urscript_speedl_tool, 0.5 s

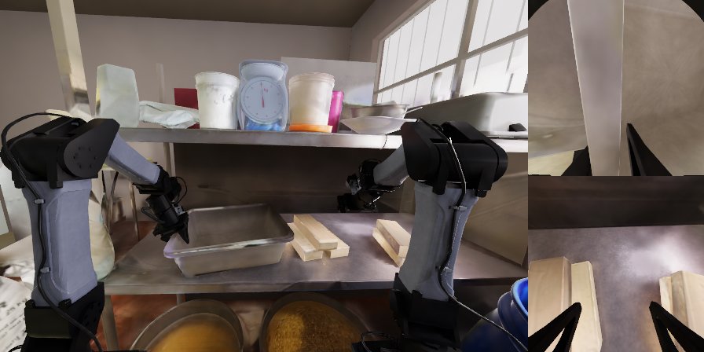R 362 268 699, 3 65 76, 100 -3 -2, 92. L -282 350 572, 27 94 21, 93 -31 19, 30. Camera 424, 0 19 98, 100 -2 0

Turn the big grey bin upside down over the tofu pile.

speedl(in_tool([-0.013, 0.111, -0.014, -0.11, 0.01, 0.13]), a=5) # right
rq_move(0) # right
speedl(in_tool([-0.001, -0.002, 0.003, 0.01, 0.00, 0.00]), a=5) # left
rq_move(171) # left
